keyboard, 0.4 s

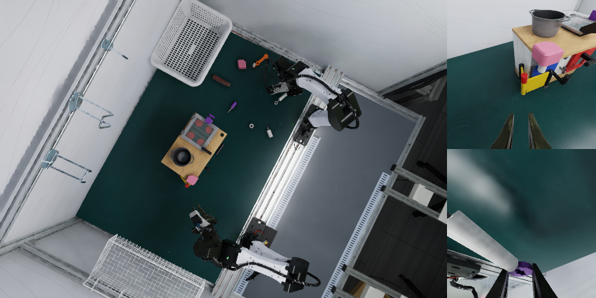R 328 1327 345, 25 97 5, -19 0 98, 27. L -107 1194 -193, -46 43 78, 86 1 51, 19. Camera 1378, 0 100 4, 100 0 0

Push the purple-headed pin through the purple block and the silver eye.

R> a68 r14 s21 q14 j20 x27 L> d15 r7 w36 i4 q8 j3 x19
